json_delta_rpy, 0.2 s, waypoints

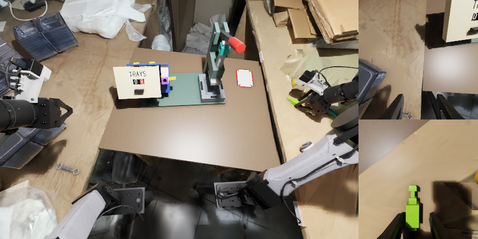R 316 -501 76, 28 27 -92, 70 -71 1, 37. L 242 319 227, 53 -7 -85, -13 -99 0, 45. Camera 32 10 599, 41 -4 -91, -6 -100 1

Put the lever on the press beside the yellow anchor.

{"right": {"position": {"x": -1.7, "y": 5.2, "z": -0.4}, "rotation": {"roll": -0.1, "pitch": 0.9, "yaw": -0.7}}, "left": {"position": {"x": 0.1, "y": -0.2, "z": 0.1}}}
